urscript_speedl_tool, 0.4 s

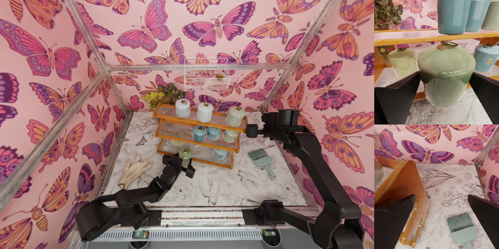R 360 522 405, -4 65 76, 100 1 5, 86. L -22 683 322, 44 23 87, 89 1 -45, 72. Camera 800, -1 77 63, 100 1 0

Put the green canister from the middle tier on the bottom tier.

speedl(in_tool([0.000, 0.000, 0.000, 0.00, 0.00, 0.00]), a=5) # right
rq_move(0) # right
speedl(in_tool([-0.013, 0.003, -0.002, 0.01, 0.00, -0.01]), a=5) # left
rq_move(85) # left
